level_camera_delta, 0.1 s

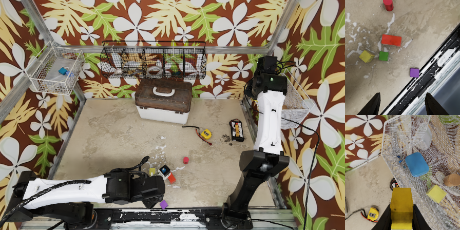R 378 539 543, 38 75 54, 84 -3 -55, 28. L -70 732 193, 31 91 28, 65 1 -76, 58. Camera 898, 0 78 62, 100 0 0

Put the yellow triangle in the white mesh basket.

R515500518503492501472 L510541484495503508501
